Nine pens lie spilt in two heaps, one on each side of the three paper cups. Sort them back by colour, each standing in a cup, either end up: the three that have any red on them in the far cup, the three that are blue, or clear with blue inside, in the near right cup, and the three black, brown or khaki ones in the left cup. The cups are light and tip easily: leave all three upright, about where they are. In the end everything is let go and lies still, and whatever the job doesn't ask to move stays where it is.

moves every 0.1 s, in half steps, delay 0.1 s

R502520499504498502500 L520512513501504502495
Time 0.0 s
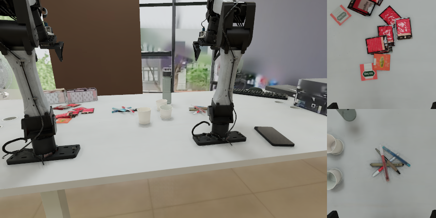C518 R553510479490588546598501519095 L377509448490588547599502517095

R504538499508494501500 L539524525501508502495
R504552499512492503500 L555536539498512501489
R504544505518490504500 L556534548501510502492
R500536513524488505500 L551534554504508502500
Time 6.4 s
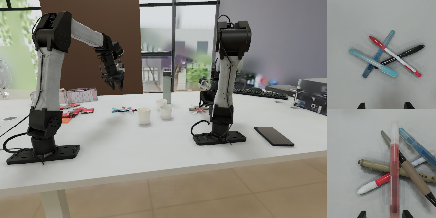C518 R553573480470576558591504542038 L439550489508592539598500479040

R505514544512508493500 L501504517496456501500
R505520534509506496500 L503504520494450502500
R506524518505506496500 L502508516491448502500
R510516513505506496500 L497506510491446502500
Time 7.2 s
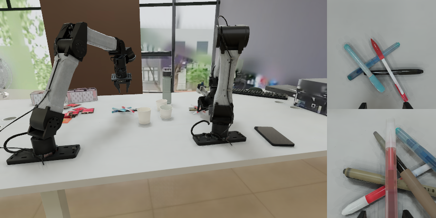C518 R553578485472573563592501540038 L444554495495594533598498521035

R506506505 L480502490488444507500
R505504504 L479504489488448507500
R505504504 L479504486488450507500
R504504502 L477506483488456507500
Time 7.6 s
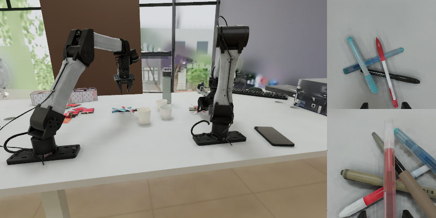C518 R553579485472572563592501540038 L445555496489596527590499543035

R504504502 L478506484489460508500
R506506501498504497463 L479504486490466507500
R506506501498504497463 L482502489492472506500
R506506501498504497484 L482500489495478506500
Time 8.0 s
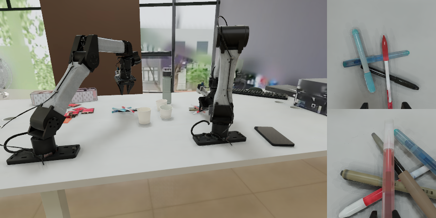C518 R553579485472572563592501540008 L445557496486597521583500556035

R506506501498504497493 L484498489495482506500
R505476506500504497493 L486496491496488505500
R506446511502504496493 L488496494496490505500
R506446511502504496493 L488496491496494505500
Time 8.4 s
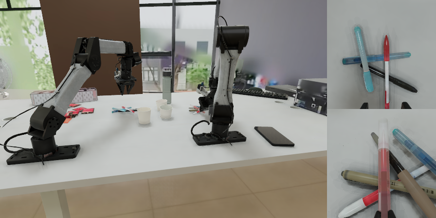C518 R553578485473573563592501539008 L445557496485597520579499561035

R501428512500508500493 L487496492496494505500
R494426502494512505493 L487496490496496505500
R480416497484518509493 L492504489495498504500
R472408496480524513493 L497512490493498500500
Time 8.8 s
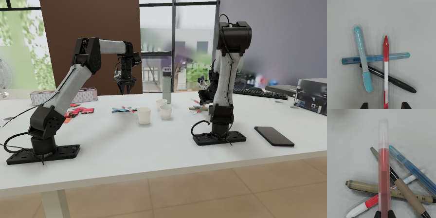C518 R552566488474572564593501536008 L445557496485597521579499561035

R480436493480520510493 L497512490493498500500
R471454485472526513493 L494510489494498502500
R458462481464532515493 L491510492495498504500
R440448488467532515493 L490510490494498505500
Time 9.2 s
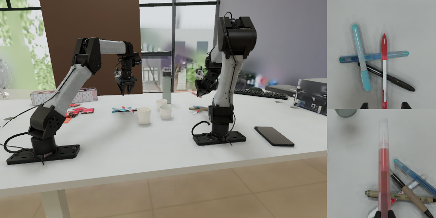C518 R546557487475577559596510528008 L446558496487597520579498561035

R441438495470536513493 L490506490494498505500
R458454491473534511493 L490504490495498504500
R459460489473536511493 L490502490495498504500
R454462490473536511493 L488502491496498505500
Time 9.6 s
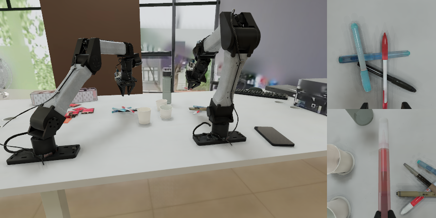C518 R534548488475581553597519515008 L446559496487597519579498561035

R454460492474532509493 L488500491496498505500
R449456496477532510493 L488500491496498505500
R448456494474534509493 L488500491496498505500
R457464493478530507493 L488500491496498505500
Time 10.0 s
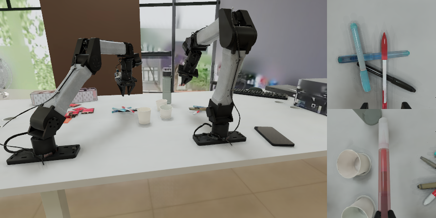C518 R523542488476586546596526502008 L446559496487597519579498561035

R457466493476532508493 L488500491496498505500
R463470491476532508493 L488500491496498505500
R472476493481526505493 L488500491496498505500
R474478492482522506493 L490500493
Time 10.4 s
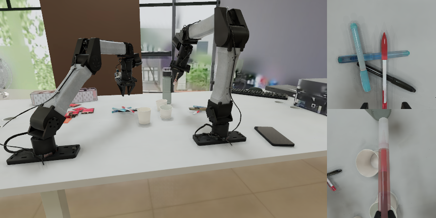C518 R514537489475588539594532488008 L446559496487597519579499561035

R479482489484520505493 L492500496
R477482490484516505493 L493500498
R476482491486514505493 L494500499
R481484492488512504493
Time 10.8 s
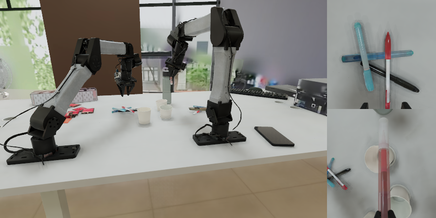C518 R510535488476590535592533478008 L446559495486597518579500561035

R487486492490510503493
R490488493491508502493
R491490492493506500493
R494490492496504501493
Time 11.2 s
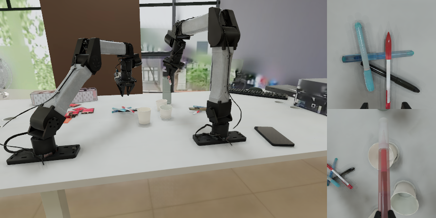C518 R507534488476591532590534473008 L445559495485597518579501561035

R498490494
R503494500
R507498502
R509502506499504498493
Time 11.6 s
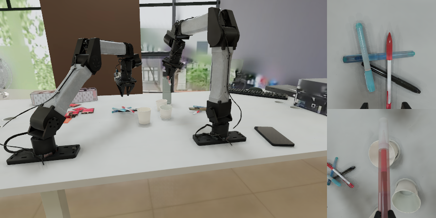C518 R507535488476592531590534471008 L445559495485597518579501562035

R509504506
R508504504
R508502504
R508502504
R508502504
R505502504
R505502504
R505502504
R505502504
R505502504
R505502504
R505502504
R505502504
R504500502
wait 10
R499488498495502504493 L497506525504500495500
R492478496490506507493 L492512549508500491500
R484474495483510511493 L485534567508502491500
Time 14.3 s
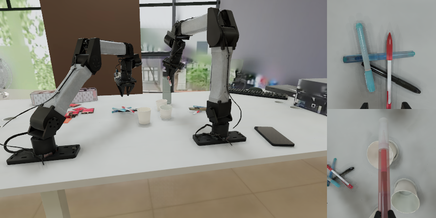C518 R508534488476592531589533469008 L445558496485597519579500562035

R477480490477512515493 L478560577507502492500
R481492485475510514493 L482570562
R481498479471512515493 L488580554
R479496479468514517493 L494576555500506497500
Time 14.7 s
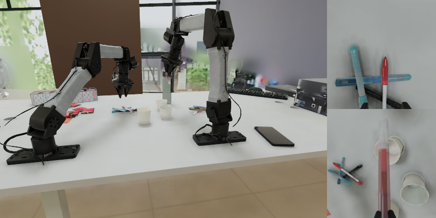C518 R505531489472593524585536461008 L440566504486597520577498563035

R474492479465516519493 L497576545500506497500
R474494479461516522493 L493584530498504497500
R475498477460518523493 L495562516499504496500
R475500477458518524493 L502540516504504495500
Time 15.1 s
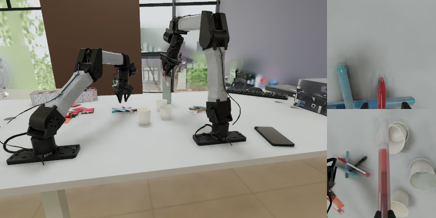C518 R501529489465593513577536448008 L438575508486597519578499563035

R473502475458518524493 L506520518505504494500
R470504477461518525493 L509504521510502493500
R471522482464514522493 L507514510502502499500
R472538489467512520493 L506526495495502504500
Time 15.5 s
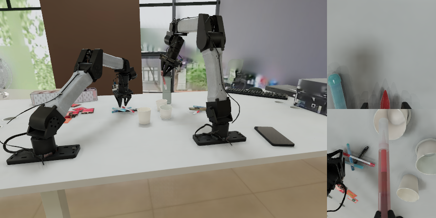C518 R498530487456590501568534435008 L438579508486597519578499563035

R476558495477508515493 L506520495495502504500
R483574501481506512493 L503520498
R486582505490500507493 L503518500
R487578512499496508493 L504518502
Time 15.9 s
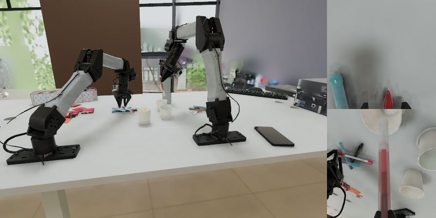C518 R497540487453588494564529429008 L437579507485597518578500563035

R488580517500496507493 L504518502
R491580517500496507493 L505518504
R489572516502496506493 L505518504
R491564512502496506493 L505518504
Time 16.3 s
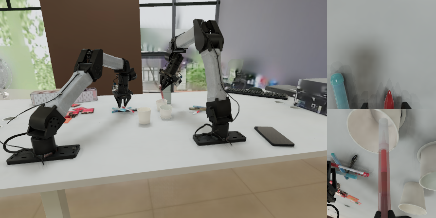C518 R497552489453588493563529428008 L437579507485597518578500563035

R490548507503496508493 L505520504
R492536506502494506493 L505520504
R494524502502494506529 L504520502
R493516498499494506529 L504516502
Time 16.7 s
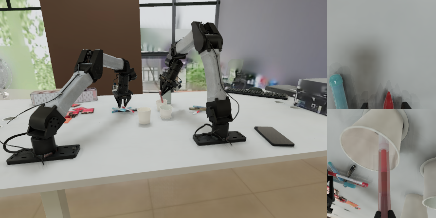C518 R496557491452588495563531429014 L437580508485597518578500563035

R494512492498496504522 L506516501
R496512491497496502500 L506516501
R496514488495496504500 L506516501
R498514487495496504500 L504516502
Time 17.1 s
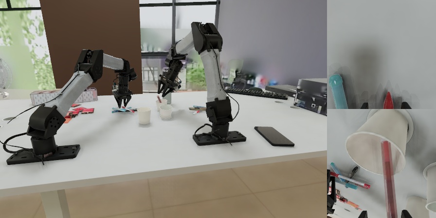C518 R496557492451587496563532429036 L437580508485597518578500563035

R503484485498494504500 L504516502
R508454481501494504500 L504516502
R508452481501494504500 L504516502
R514440479506488501500 L504516502
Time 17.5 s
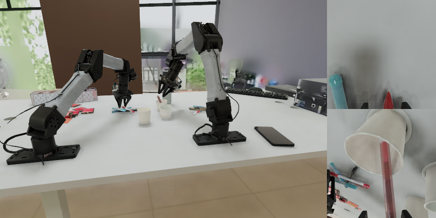C518 R497556491452587495563531429036 L437580508485597518578500563035

R522436473509482498500 L504514499
R530440467510472497500 L504508499
R535450461514462495500
R539464458514454492500
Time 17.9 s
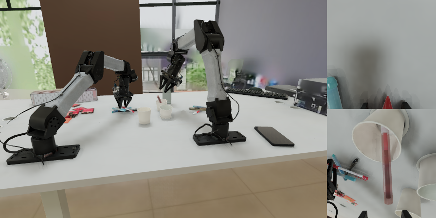C518 R500549490453588495570533436036 L438582508485597517578501562035

R540472460514450492500
R543476465514448492500
R547476469517446492500
R552486473514444492500
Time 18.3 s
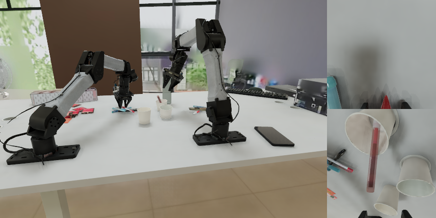C518 R506548486458590490583533455036 L438581508485597517578501562035

R553496477511444492500
R555496480511442492500
R558498484511442492500
R560502487508442491496
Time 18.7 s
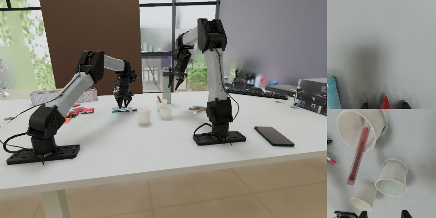C518 R514547486464593488592533478036 L438582508485597517578501562035

R562506488508442491500
R562508493507442492495
R561508494507442492500
R562506498507442492500
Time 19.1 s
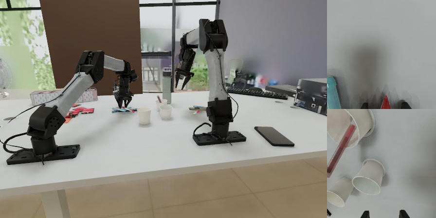C518 R524547487471595486596529503031 L438582508485597517578501562035

R562508498507442492500
R561508501507442492495
R560510502507442492495
R557510512511442492495
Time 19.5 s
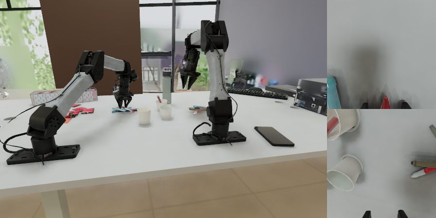C518 R534548490479597486593525527027 L438582508485597517578501562035

R556512520514442492500
R554512522512442493500
R552514526512442493500
R549516525511442492500
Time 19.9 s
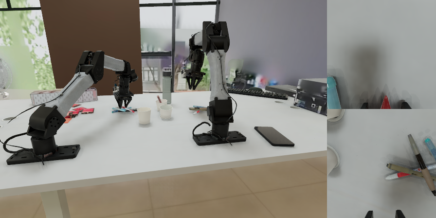C518 R542549494485598488586519548024 L438582508485597517578501562035

R547516525511442492500
R542514529514442492500
R540514533514444492500
R536522531513444490500
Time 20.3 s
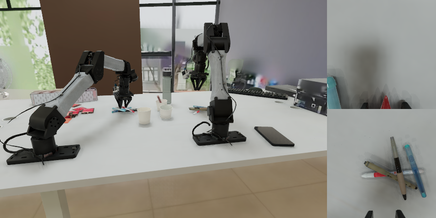C518 R550552499492599493570510571024 L438582508485597517578501562035

R532530526508444491500
R523526527508450491500
R518520527508458494500
R514516525506468495500
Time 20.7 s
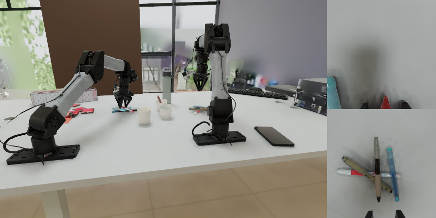C518 R554553504497600499555502584024 L438582508485597517578501562035

R510512523505474496500
R507508520505478496500
R504506515503484498500
R501508504500490500500
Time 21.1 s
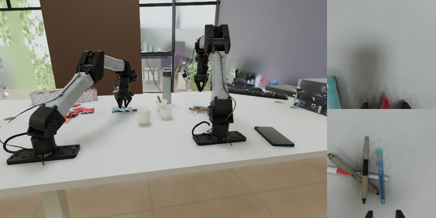C518 R556554508500600503544497590024 L438582508485597517578501562035

R499512496496494501500
R499518488493496500500
R499520486491496502500
R498520484491496502500
R498518484491498502500
R498518484491498502500
R496518485491496502500
R496518485491496502500
R496518485491498502500
R498518484491498502500
R498518484491498502500
R496518485491496502500
R496518485491496502500
R496518485491498502500
R496518485491498502500
R498518484491496502500
R487546480488494504500 L501502504502502499500
R476574475484490505500 L502504509504504499500
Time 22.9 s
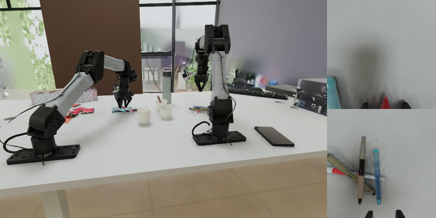C518 R556555509500600504543497590024 L438582508485597517578501562035

R472580473482490506500 L502504509
R475588484488490507500 L502506509
R474592495493490508500 L501508504
R476576495495492506500 L500508503
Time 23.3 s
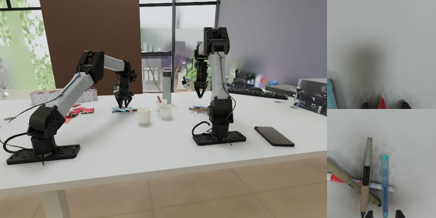C518 R555567506500600497542502591024 L439582509485597519579500562035

R478570497498494507500 L498510501
R479562496498494507500 L498512501
R480548493498494507500 L497514500500502500466
R481536492495494506500 L497512500500502500466
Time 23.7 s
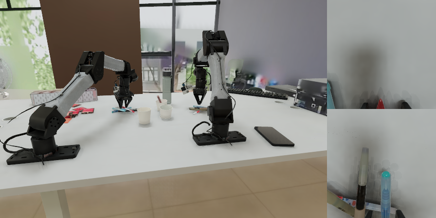C518 R555575507500600498541502591024 L438582509485597520579500561014

R480526490495494506500 L500512500499502498486
R479522486495494506500 L500512500499500498493
R481522482492494506500 L500482500503502498493
R481522479492494506500 L501452502505502496493
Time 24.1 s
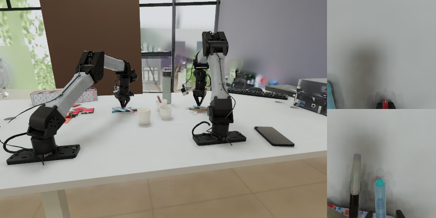C518 R555577508500600500541500591024 L438582509485597520579500561008

R481520479490494507500 L501440502505502496493
R480526480492494506500 L506420495507506492493
R480532480492494506500 L513414488507510490493
R480536480492494506500 L522402483514516489493
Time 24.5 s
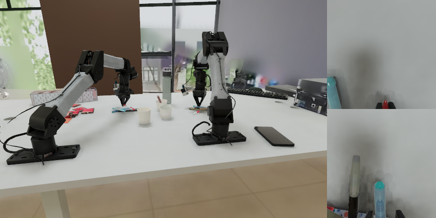C518 R555578508500600500541500591024 L439577509486597521580499560008

R480536480490494507500 L533384490525520486493
R481530482492494506500 L536390498528520487493
R481526482492494506500 L548388504532522483493
R480522480492492506500 L554398499532522483493
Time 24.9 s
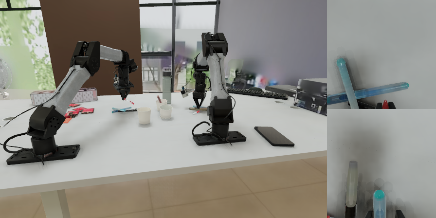C518 R555580509500600500541500591024 L442564507491595529584492553008

R480522480492492506500 L550412492529520485493
R489514486494496505500 L558406491530522487493
R498508491497500502500 L563400490535522486493
R502502493497502500500 L558404491533520487493
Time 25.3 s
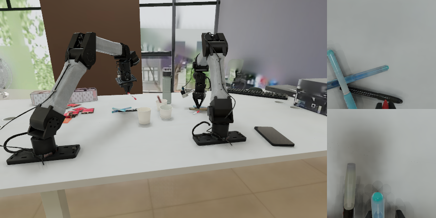C518 R555580509500600501541499591024 L450556504497592539589484543008

R500504493 L562404486533520487493
R498504491 L565404486535520486493
R498504491 L562410486533518487493
R497504492 L567410482535518486493
